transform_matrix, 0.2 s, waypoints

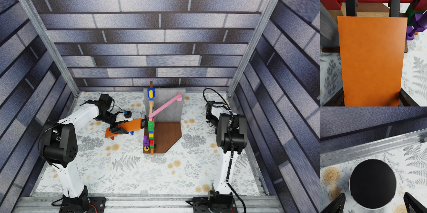R 359 -456 48, -18 -69 -70, -96 26 -1, 90. L 367 132 105, 1 -66 -76, -100 0 -2, 66. Camera -122 -53 875, 64 0 -77, 0 -100 0
right matrix: -0.193 -0.964 -0.182 0.359 -0.673 0.265 -0.691 -0.456 0.714 -0.011 -0.700 0.048; gripper: 0.090
left matrix: -0.013 -1.000 0.012 0.367 -0.756 0.002 -0.655 0.132 0.655 -0.017 -0.755 0.105; gripper: 0.066

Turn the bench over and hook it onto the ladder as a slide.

right matrix: -0.182 -0.965 -0.186 0.357 -0.674 0.261 -0.691 -0.455 0.716 0.000 -0.698 0.050
left matrix: -0.020 -1.000 0.015 0.368 -0.756 0.005 -0.654 0.124 0.654 -0.024 -0.756 0.107; gripper: 0.026
